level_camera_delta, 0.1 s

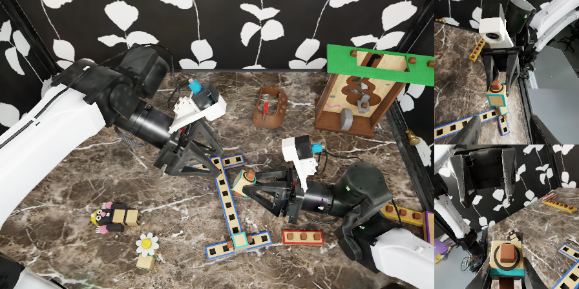R 61 493 217, -98 0 21, 18 50 84, 31. L -9 429 236, 84 47 -28, -11 -36 -93, 55. Camera 712, -1 85 53, 100 1 0

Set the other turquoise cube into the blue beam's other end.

R501472495517498510469 L498501495500500501501
